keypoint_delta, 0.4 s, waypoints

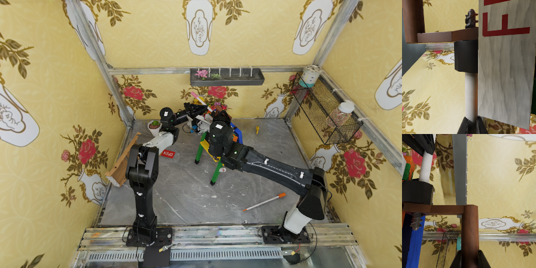R 86 473 511, 21 0 98, 0 -100 1, 16. L 12 527 616, 94 -23 27, 20 97 14, 10. Camera 889, -1 76 65, 100 1 0

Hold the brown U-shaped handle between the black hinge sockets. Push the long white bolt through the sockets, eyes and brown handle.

R500500500499484500499515499 L500500500504520503496480497
